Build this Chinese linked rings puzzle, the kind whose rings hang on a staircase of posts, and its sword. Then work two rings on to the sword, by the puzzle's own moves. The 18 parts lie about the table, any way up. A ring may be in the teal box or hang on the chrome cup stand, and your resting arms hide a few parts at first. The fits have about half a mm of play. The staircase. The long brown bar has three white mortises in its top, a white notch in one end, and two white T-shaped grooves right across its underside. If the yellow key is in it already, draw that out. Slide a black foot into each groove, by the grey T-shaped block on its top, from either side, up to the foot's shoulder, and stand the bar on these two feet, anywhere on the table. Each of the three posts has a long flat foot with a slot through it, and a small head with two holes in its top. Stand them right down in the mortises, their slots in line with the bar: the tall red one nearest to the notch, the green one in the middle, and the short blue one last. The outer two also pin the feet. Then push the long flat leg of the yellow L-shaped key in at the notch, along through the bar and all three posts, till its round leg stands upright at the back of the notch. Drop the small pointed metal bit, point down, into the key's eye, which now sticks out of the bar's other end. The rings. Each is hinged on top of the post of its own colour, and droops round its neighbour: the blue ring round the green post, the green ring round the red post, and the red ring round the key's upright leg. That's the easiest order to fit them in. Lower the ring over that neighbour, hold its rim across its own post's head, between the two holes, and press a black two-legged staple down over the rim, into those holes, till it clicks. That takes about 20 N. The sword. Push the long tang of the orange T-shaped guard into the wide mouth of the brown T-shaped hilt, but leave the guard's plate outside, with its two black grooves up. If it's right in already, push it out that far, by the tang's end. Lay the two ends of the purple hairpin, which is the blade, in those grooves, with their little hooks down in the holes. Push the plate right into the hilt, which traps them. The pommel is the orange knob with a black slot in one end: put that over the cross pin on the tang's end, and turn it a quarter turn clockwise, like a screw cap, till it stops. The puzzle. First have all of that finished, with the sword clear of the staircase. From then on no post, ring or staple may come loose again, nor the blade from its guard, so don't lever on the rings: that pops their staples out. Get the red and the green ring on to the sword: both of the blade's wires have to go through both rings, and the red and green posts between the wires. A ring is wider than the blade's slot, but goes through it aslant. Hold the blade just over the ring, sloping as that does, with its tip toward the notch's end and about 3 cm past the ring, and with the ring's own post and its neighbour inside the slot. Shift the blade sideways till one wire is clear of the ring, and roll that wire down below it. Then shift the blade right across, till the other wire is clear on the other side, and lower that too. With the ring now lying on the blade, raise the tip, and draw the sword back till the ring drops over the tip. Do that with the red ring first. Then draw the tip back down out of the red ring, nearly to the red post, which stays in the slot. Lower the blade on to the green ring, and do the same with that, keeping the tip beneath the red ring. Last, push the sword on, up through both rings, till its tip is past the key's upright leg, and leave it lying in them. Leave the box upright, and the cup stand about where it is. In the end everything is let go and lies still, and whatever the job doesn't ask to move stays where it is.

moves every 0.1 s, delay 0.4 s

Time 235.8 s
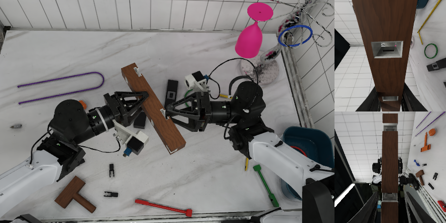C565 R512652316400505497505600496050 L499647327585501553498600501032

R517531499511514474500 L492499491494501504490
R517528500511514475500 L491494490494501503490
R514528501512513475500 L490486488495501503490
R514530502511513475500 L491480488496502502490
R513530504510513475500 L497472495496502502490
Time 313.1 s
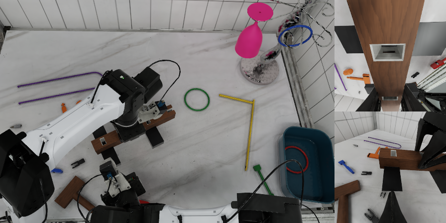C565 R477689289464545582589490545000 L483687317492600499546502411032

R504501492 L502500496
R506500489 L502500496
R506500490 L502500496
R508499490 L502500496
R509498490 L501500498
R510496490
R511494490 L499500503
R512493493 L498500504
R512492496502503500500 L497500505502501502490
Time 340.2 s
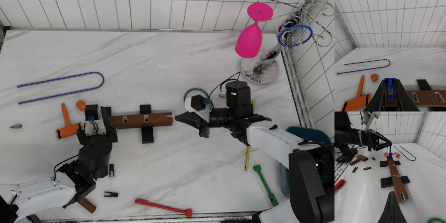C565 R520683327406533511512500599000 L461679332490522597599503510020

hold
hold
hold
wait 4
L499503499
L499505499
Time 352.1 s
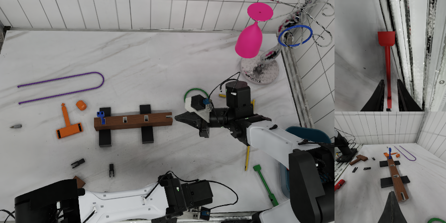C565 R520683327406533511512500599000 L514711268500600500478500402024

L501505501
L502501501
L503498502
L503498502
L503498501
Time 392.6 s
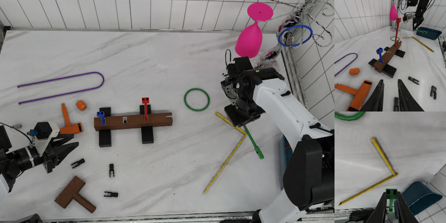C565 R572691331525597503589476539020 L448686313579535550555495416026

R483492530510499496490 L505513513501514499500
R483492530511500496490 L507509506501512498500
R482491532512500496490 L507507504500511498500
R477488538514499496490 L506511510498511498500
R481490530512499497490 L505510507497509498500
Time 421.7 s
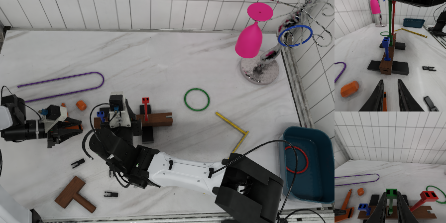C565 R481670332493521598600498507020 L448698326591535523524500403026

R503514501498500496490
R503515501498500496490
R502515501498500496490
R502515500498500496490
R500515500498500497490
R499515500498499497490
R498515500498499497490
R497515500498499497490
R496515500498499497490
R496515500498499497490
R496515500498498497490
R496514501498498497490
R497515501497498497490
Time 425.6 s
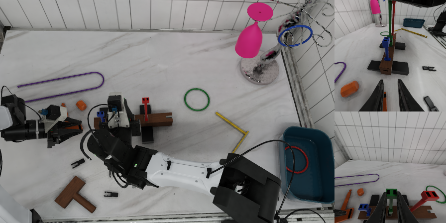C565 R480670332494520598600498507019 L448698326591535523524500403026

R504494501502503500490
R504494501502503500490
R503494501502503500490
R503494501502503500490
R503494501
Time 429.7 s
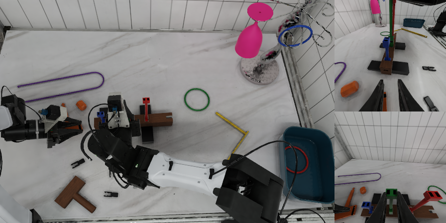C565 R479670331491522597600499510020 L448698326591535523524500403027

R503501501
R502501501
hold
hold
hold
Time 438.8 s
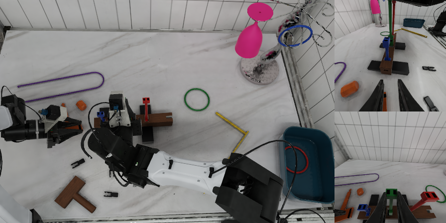C565 R481670332494522597600498507020 L448698326591535523524500403027

R498496499501500500490
R496496499
R494496499
R493497499
R493498499
R493500500
R493501500
R492502500501499500490
R492504500
R492505500
R491506500500500499490
R491508500
R491508500
R492507500
R492507500
R492507500
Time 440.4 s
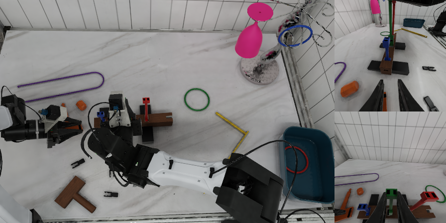C565 R481670332494522597600497507020 L448698326591535523524500403027

R492507500
R494507501
R496507501
R496507501
R496506501
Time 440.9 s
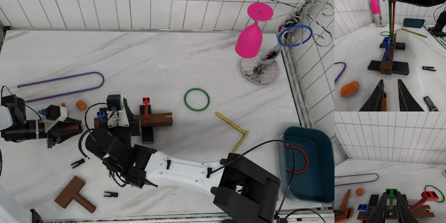C565 R480670332496521598600496505020 L448698326591535523524500403027

R497504500
R497502500500498502490
R498500500500498502490
R498498500500498502490
R499495499500498503490
R499493499500498503490
R499493499500498503490
R499493499500498503490
R499493499500498503490
R499493499500498503490
R499494499500498503490
R500494499500498503490
R500494500501499503490
R502493500501500503490
R502491500502501502490
R502492501502501502490
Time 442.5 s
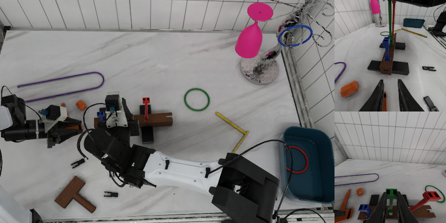C565 R479670332495522598600496507020 L448698326591535523524500403027

R501492500502501502490
R501492500502501502490
R501492500
R501493500
R501494501
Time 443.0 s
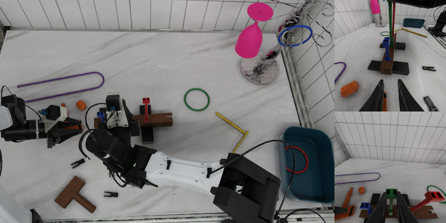C565 R479670331493522597600497508020 L448698326591535523524500403027

R501496501
R501498501
hold
hold
hold
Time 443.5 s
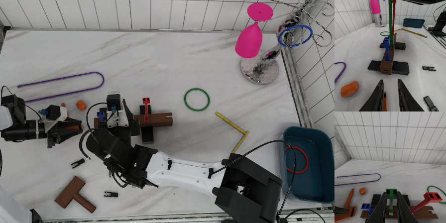C565 R479669331492521597600498508020 L448698326591535523524500403027

hold
hold
hold
hold
hold
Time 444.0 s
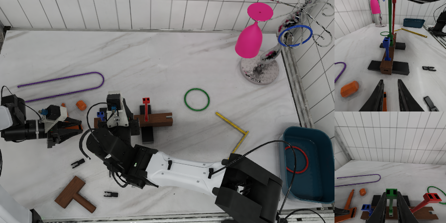C565 R479668332492521598600499508020 L448698326591535523524500403027

R500502500
R499504500
R499505500499500499490
R499507500
R499508500
R499510500499500498490
R499511500499500497490
R498512501498500497490
R498514501498500497490
R498516501498500496490
R498515501498500496490
R498515501498500496490
R498515501498500497490
R498515501498500497490
R498515501498500496490
R498514501498500497490
R498511500
R499505500
R500503500
R500503500
R500503500
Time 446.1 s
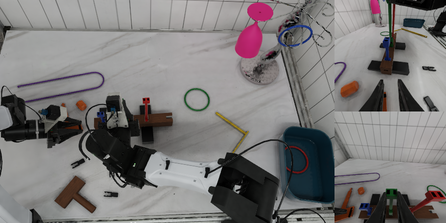C565 R479671332493522597600497507020 L448698326591535523524500403027

R500503500
R500503500
R500502500
R500502500
R500502500
R500502500
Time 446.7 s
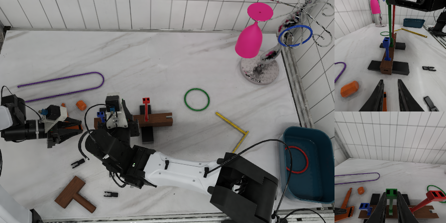C565 R479671332494522597600496507020 L448698326591535523524500403027

R500502500
R500502500
R500502500
R500502500
R500502500
R500502500
R500502500
R500502500
R501505500
R501507499501500501490
R502509499501500501514
R502511499501499502500
R502512498
R501502499503498505492
R499491500504499508492
R499489500505499509500
R499491501504499509500
R500493500504499508500
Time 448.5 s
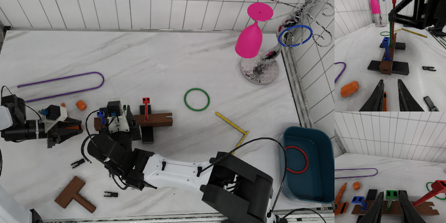C565 R480679331495524597599492507031 L448698326591535523524500403027

R499491500504499507500
R498488501504499507500
R498486501503499506500
R498486501503499505500
R499486501503499505500
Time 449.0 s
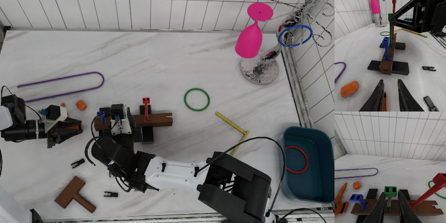C565 R481681331494522597600496507025 L448698326591535523524500403027

R499487501503499504500
R499489500502499503500
R499489500
R500491500
R501492500
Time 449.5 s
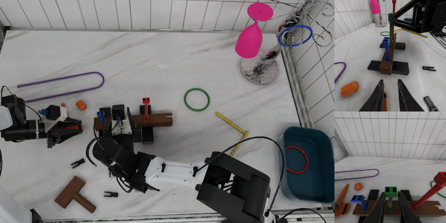C565 R481681331493521598600499508025 L448698326591535523524500403027

R501492499
R501493499
R501496500
hold
R500502500
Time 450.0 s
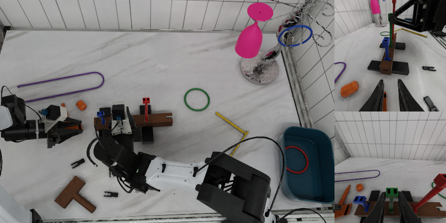C565 R480680331491519598600500509025 L448698326591535523524500403027

R500503500
R500503500
R500502500
R500502500
R500502500
R500502500
R500502500
R500502500
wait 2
R500502500500500500514
R500501500500500500514
R500501500500500500508
hold
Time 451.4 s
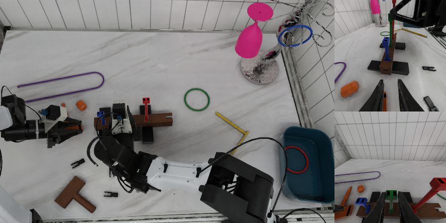C565 R480678331491519598600502509025 L448698326591535523524500403027

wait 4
R501497492
R501492485
R502487478
R502479473
R509472470499501501500
R516471469497501500500
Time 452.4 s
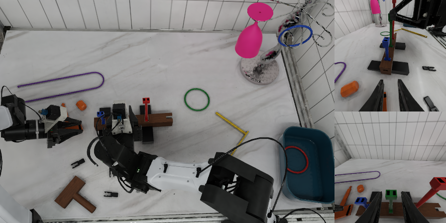C565 R480678330491519598600501509038 L448698326591535523524500403027

R531479476490499495500
R541487484484496492500
R547497490479494488500
R548504492476492486500
R548511493475491484500
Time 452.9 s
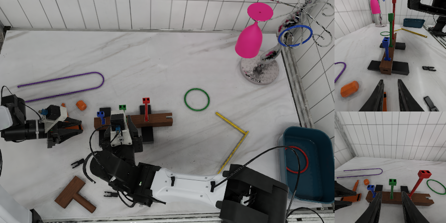C565 R482672320488522597599500512038 L448698326591535523524500403027

R548516491474489483500
R548518490473488483495
R547517490473487484495
R546517490473487484494
R545517490473486484500
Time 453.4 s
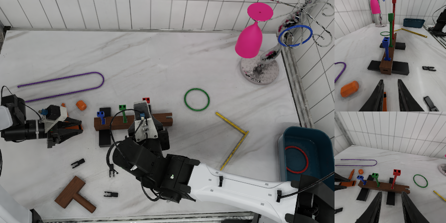C565 R498666318485544589598493520038 L448698326591535523524500403027

R543516492473485485495
R541512494474485487500
R525505493482487492500
R524506493482487492500
R527508495482486492500
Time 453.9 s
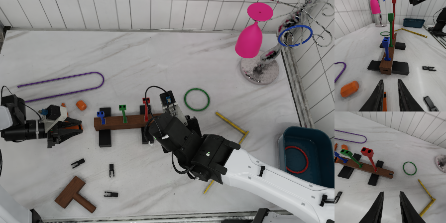C565 R518671319489572569593483533031 L448698326591535523524500403027

R523505498485489494500
R527511501483490492495
R527516500481488491495
R523515500483489492500
R528516502483489492500
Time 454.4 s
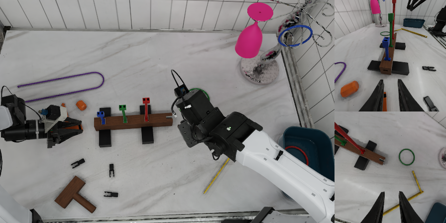C565 R533675321493587549587482546028 L448698326591535523524500403027

R528516503482488492500
R524514503483489494500
R528516505482489493500
R529518503481488493500
R527516503483489493500
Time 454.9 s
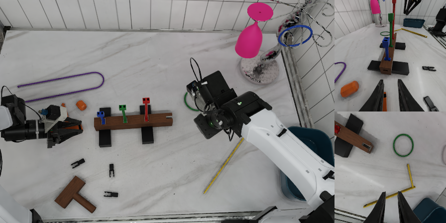C565 R544680324499595531581482556024 L448698326591535523524500403027

R529519503482489493500
R528518503482489493500
R528517504482490493500
R521512500486492495500
R518509497488493495500
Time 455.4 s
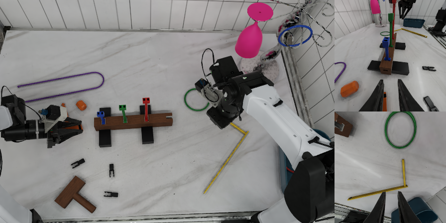C565 R556687330507599513574486566024 L448698326591535523524500403027

R516506496489493495500
R517506499489495495500
R516508498489496496500
R514507495489496496500
R512505494490496496500
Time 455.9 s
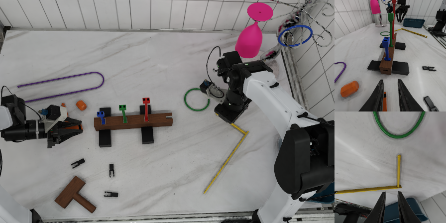C565 R564694334513599499568492573024 L448698326591535523524500403027

R511504494491497497500
R511504494491497497500
R511504494491498497500
R509503494491498497500
R507502493492498498500
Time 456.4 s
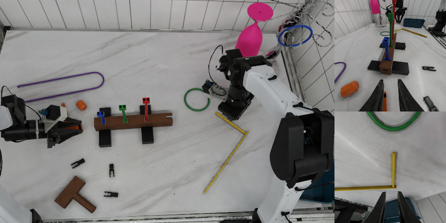C565 R568697337517598494565494576024 L448698326591535523524500403027

R505500492493498498500
R504499491494499499500
R504499491494499499500
R504499491494499499500
R503500492495500499500
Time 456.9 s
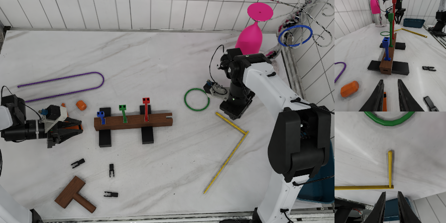C565 R570698338519598491563495577024 L448698326591535523524500403027

R502501494496500499500
R501501496
hold
hold
hold
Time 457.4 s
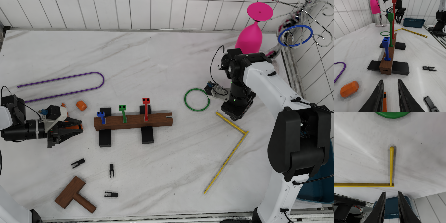C565 R571698336520597487562497578024 L448698326591535523524500403027

hold
R502508500
R504515499
R505518499
R505520498
R503518500
R502517500
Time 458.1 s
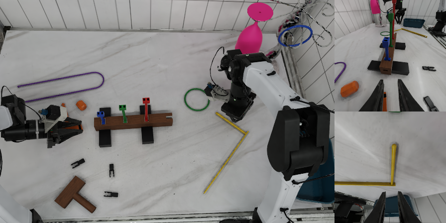C565 R572698336521597486562498578024 L448698326591535523524500403027

R502515500502500500500
R502515500
R502514500503500501500
R502513500503500501500
R502512500503500501500
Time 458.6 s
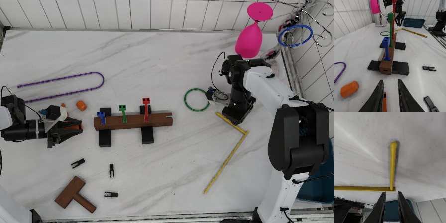C565 R573703335521597485563499578024 L448698326591535523524500403027

R501508501503500501500
R500504502503500501500
R499502502
R499502501
hold
